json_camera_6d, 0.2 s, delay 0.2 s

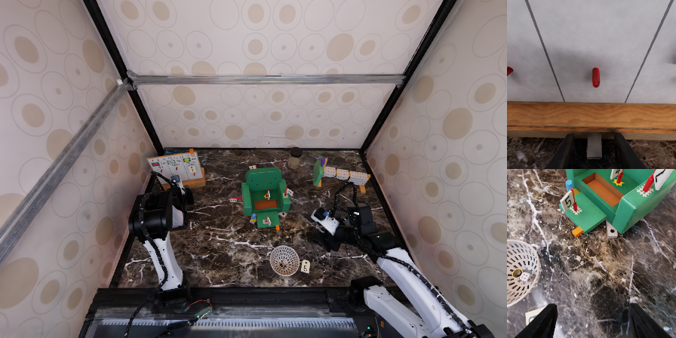R 236 231 797, -58 13 80, 56 -65 51, 66. L -338 96 1024, -20 -45 87, 98 -17 14, 40. Camera 884, 1 -64 -77
{"right": {"position": [0.236, 0.231, 0.797], "rotation": [-0.590, -0.747, -0.306, 0.561, -0.652, 0.511], "gripper": 0.066}, "left": {"position": [-0.338, 0.096, 1.024], "rotation": [-0.084, -0.880, -0.468, 0.976, -0.167, 0.138], "gripper": 0.040}}

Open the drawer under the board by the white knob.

{"right": {"position": [0.236, 0.327, 0.792], "rotation": [-0.848, -0.529, -0.038, 0.415, -0.707, 0.572], "gripper": 0.068}, "left": {"position": [-0.337, 0.102, 1.034], "rotation": [-0.089, -0.886, -0.455, 0.978, -0.165, 0.129], "gripper": 0.040}}
